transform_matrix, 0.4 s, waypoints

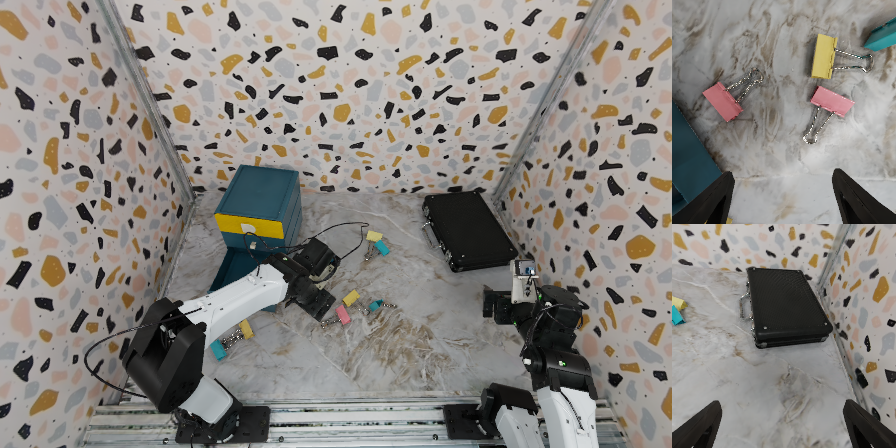R 233 -346 210, 88 -14 -46, -7 -98 16, 89. L 260 108 106, 28 -17 -94, -63 -78 -5, 73. Camera -147 76 874, 66 -3 -75, -1 -100 3
right matrix: 0.479 -0.067 0.875 0.233 0.112 -0.984 -0.137 -0.346 0.871 0.164 -0.464 0.210; gripper: 0.089
left matrix: 0.726 -0.628 0.281 0.260 -0.607 -0.777 -0.170 0.108 0.325 -0.047 -0.945 0.106; gripper: 0.073

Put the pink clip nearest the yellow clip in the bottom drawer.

right matrix: 0.479 -0.066 0.875 0.233 0.112 -0.984 -0.136 -0.346 0.871 0.163 -0.464 0.210
left matrix: 0.410 -0.901 0.140 0.264 -0.863 -0.433 -0.260 0.037 0.296 -0.015 -0.955 0.095; gripper: 0.074
